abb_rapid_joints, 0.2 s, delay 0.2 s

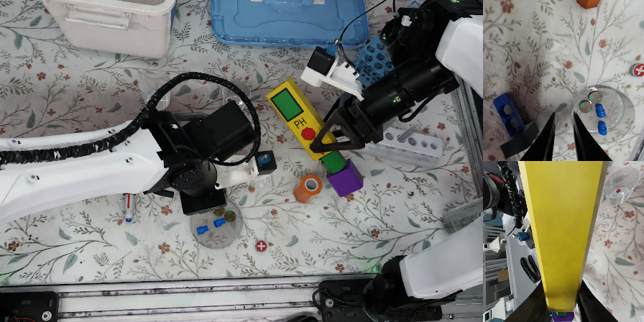R joints 0 97 70 -81 -41 -59, 237 -191 137, -25 66 -71, 71 -37 -60, 35. L joints -58 107 66 -35 5 21, 190 -29 33, 7 -27 -96, -98 -18 -2, 23. Camera -1 3 694, 34 -12 -93, -4 -99 11
T_ROB_R: MoveAbsJ [0.5,97.5,70.4,-81.1,-41.1,-58.9], vmax, fine, tool0;
T_ROB_R: g_MoveTo 35.0;
T_ROB_L: MoveAbsJ [-58.5,106.9,66.3,-34.7,4.7,20.6], vmax, fine, tool0;
T_ROB_L: g_MoveTo 23.3;

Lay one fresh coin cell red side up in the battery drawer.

T_ROB_R: g_MoveTo 0.0;
T_ROB_L: MoveAbsJ [-55.8,108.9,67.5,-36.6,5.5,23.5], vmax, fine, tool0;
T_ROB_L: g_MoveTo 22.1;
